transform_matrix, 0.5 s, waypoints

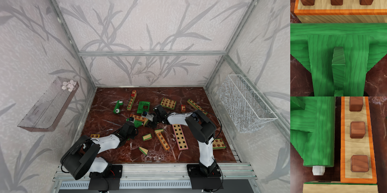R 334 43 20, 19 66 -73, 96 -28 -1, 63. L 273 164 23, 64 -16 -75, -27 -96 -2, 43. Camera -116 56 886, 64 0 -77, -1 -100 -1
right matrix: 0.205 0.961 0.186 0.334 0.696 -0.276 0.663 0.043 0.688 -0.006 -0.726 0.020; gripper: 0.063
left matrix: 0.723 -0.270 0.635 0.273 -0.215 -0.963 -0.164 0.164 0.656 -0.018 -0.754 0.023; gripper: 0.043

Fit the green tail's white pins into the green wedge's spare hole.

right matrix: 0.221 0.961 0.168 0.329 0.712 -0.277 0.645 0.039 0.667 -0.022 -0.745 0.012; gripper: 0.021
left matrix: 0.727 -0.265 0.633 0.278 -0.212 -0.964 -0.159 0.161 0.653 -0.019 -0.757 0.024; gripper: 0.000
